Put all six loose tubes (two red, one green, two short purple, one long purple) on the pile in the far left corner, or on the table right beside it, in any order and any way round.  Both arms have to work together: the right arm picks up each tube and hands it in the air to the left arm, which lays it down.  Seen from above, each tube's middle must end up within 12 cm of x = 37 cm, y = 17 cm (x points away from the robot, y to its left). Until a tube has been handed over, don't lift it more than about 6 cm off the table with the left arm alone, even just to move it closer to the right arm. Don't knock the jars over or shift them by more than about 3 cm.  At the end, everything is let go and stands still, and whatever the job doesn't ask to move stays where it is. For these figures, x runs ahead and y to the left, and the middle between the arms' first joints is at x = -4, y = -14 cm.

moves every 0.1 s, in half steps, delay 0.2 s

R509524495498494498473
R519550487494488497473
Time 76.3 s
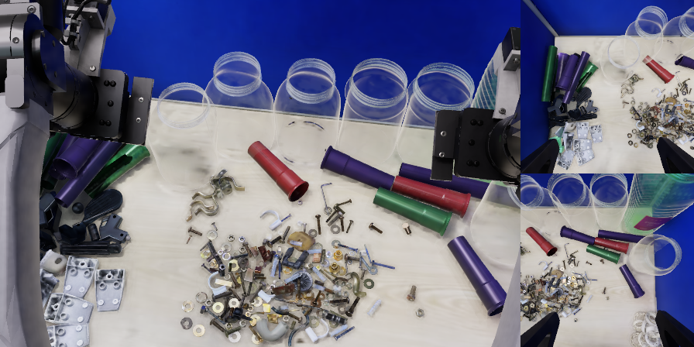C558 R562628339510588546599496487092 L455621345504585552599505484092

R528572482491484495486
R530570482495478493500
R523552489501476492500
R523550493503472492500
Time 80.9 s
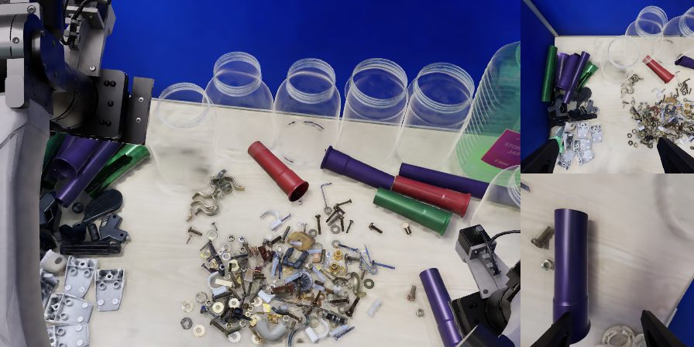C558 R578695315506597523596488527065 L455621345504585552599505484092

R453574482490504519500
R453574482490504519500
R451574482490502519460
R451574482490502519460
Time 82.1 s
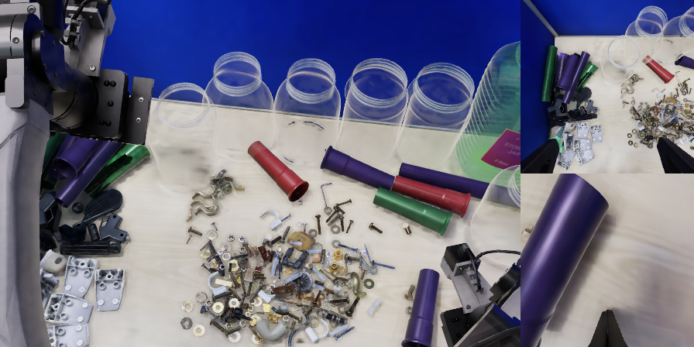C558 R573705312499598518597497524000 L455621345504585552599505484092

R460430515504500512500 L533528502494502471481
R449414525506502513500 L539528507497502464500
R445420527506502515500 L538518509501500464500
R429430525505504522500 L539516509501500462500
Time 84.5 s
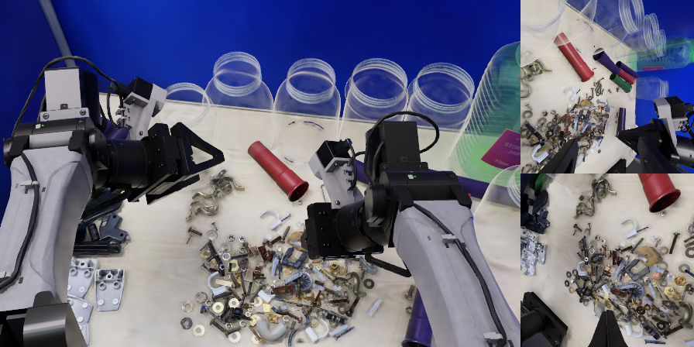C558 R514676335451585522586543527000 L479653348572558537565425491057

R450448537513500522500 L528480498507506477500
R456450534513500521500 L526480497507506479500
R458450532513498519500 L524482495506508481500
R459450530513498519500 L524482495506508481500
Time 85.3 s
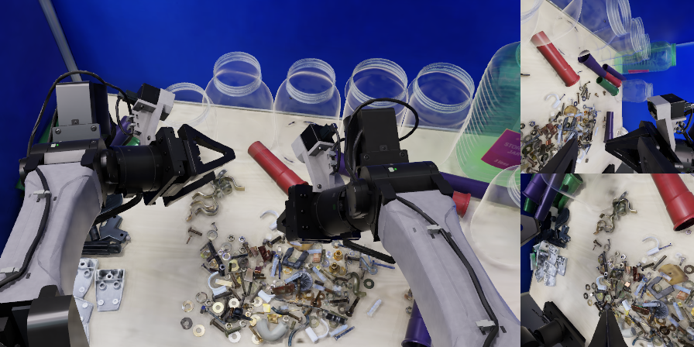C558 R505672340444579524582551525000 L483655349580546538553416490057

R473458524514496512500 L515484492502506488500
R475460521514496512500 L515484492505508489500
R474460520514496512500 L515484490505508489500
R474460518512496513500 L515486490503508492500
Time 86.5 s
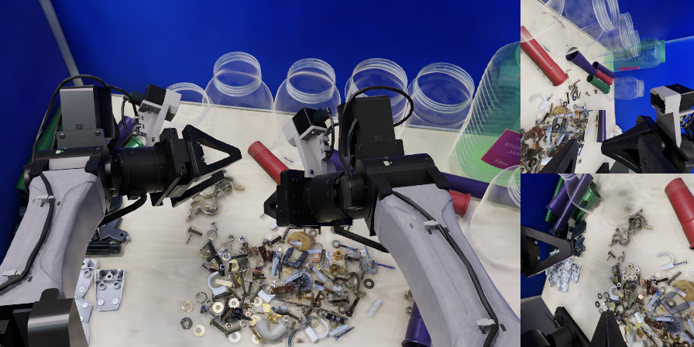C558 R501666343438573527578556528000 L485654348584541536548413487057

R522508495495504493540
R543518490490510487540
R568530483483516480540
R590544476476520473519
R579540475478516473510
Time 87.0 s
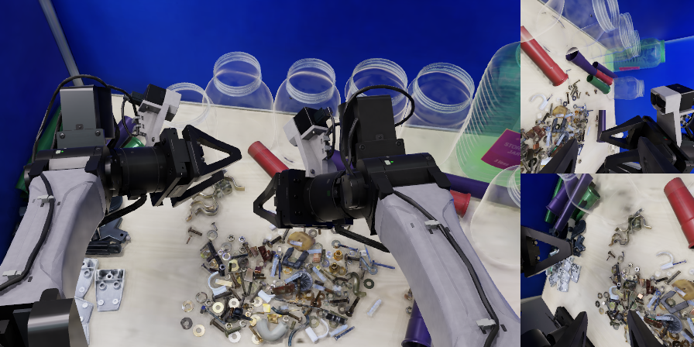C558 R502666343439574527579556526043 L485654348584541536547413487057

R581542469476516471500
R586546466474518469500
R587546468474518471500
R592550464470518470500
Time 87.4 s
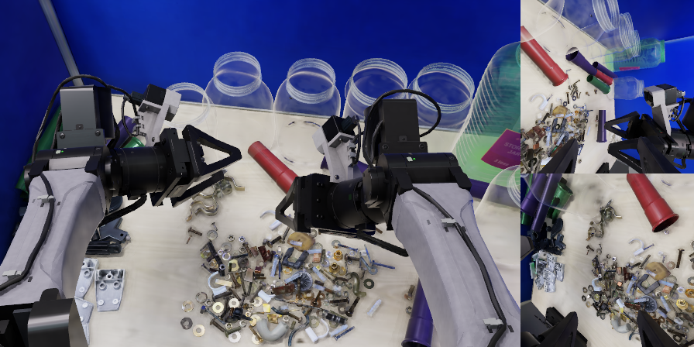C558 R512670342448581527585550515057 L485654348584541536547413487057

R596554461468518468500
R588552462468516470500
R589554458466516468500
R593552456466516468500
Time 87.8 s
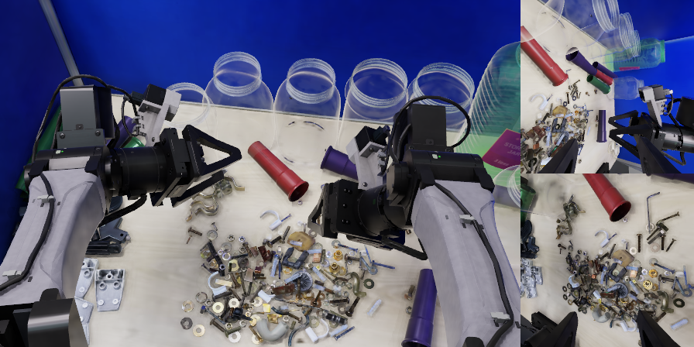C558 R525675340460588525591542501057 L485654348584541536547413487057

R587548456468514470500
R591548454466516470500
R592550452464516468500
R587546452464516470500
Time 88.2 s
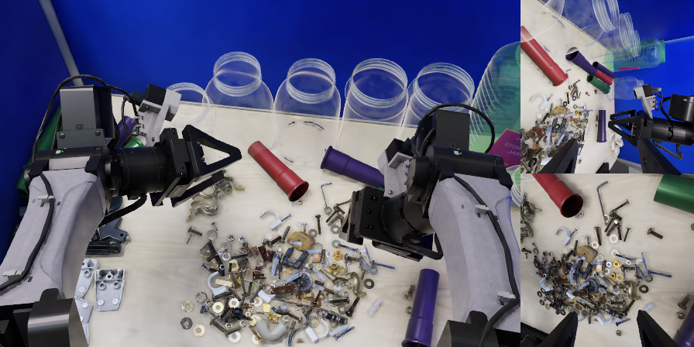C558 R536680338472594519594531489057 L485654348584541536547413487057

R586544450464514472500
R580538451466514474500
R574536452467512476500
R564532451469510478500
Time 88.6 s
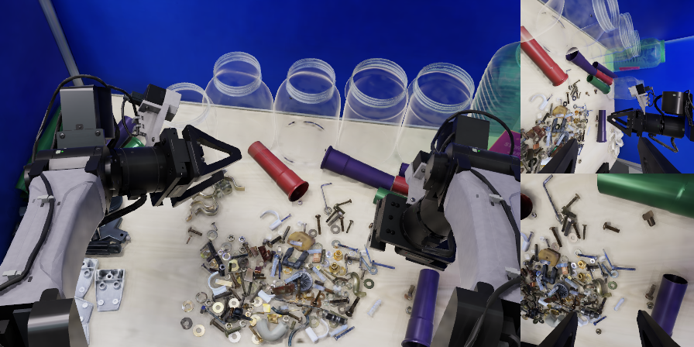C558 R546685335482597513595521479057 L485654348584541536547413487057

R555528455471508482500
R549524455474506483500
R543522458474506485500
R537520459474506487500
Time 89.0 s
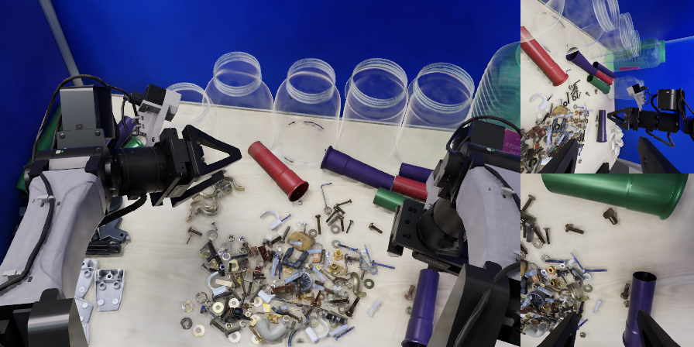C558 R555688333490599507595512471057 L485654348584541536548413487057

R535520461476504487500
R535518459476506489500
R535518459476506489500
R531518462478506489500
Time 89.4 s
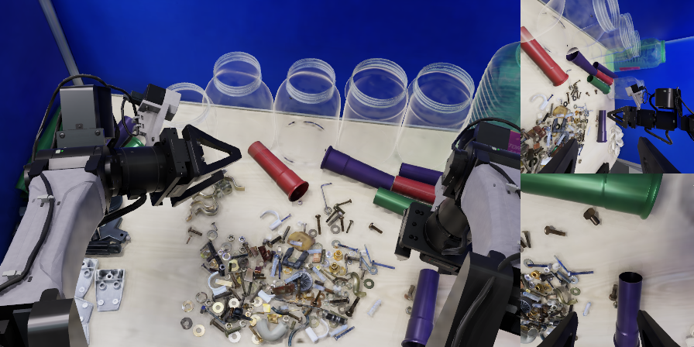C558 R559690332495600503595506468057 L485654348584541536548413488057

R525516462479504491500
R520512465481502492500
R518512465481502494500
R518512465481502494500
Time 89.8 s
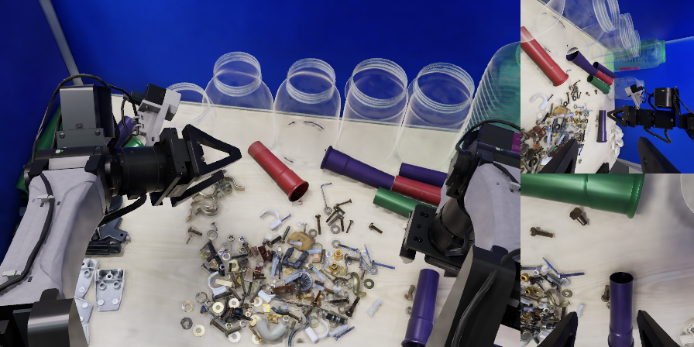C558 R561691331497600501594503467057 L485654348584541536548413488057

R518512465481502494500
R512510468483502496500
R505504475488500498500
R502502482492500499500
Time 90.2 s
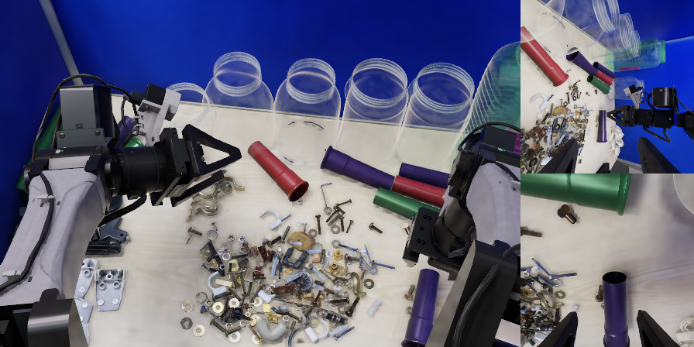C558 R563692330498600498594501465057 L485654348584541536548413487057

R498502488
R499502494
hold
hold
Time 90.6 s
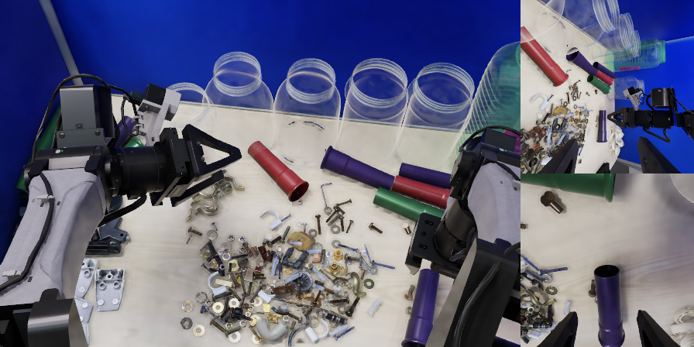C558 R564692327500600493594498465057 L485654348584541536548413487057

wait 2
R490500471500496502506
R480500442500494502506
R481500444
R476492439504494499500
